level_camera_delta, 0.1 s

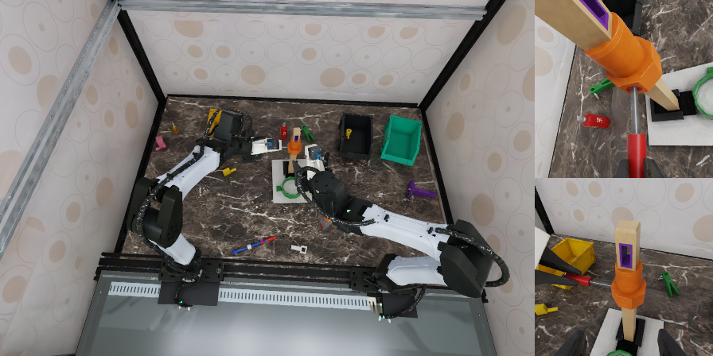R 105 751 450, -30 28 91, 95 4 30, 52. L 0 792 529, 72 60 35, 2 50 -87, 13. Camera 978, 0 89 47, 100 0 0

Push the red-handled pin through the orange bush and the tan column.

R500500500500500500501 L498514500498499501494
